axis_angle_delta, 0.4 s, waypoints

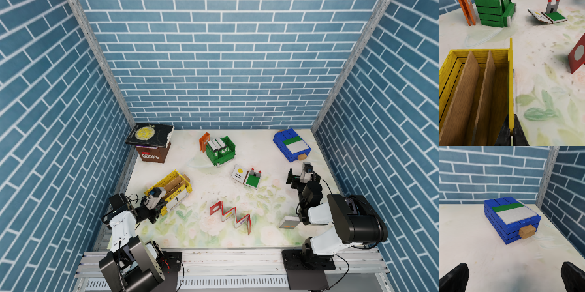R 356 -346 131, 97 -21 -15, -19 -98 11, 92. L 215 290 100, 61 -60 -51, -70 -71 0, 4. Camera -130 60 895, 65 -1 -76, -1 -100 1

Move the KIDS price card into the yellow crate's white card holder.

right position: 0.0 0.0 0.0
left position: -0.1 0.1 -1.4; rotation: 0.20 -0.85 -0.49 1.1; gripper: 0.0
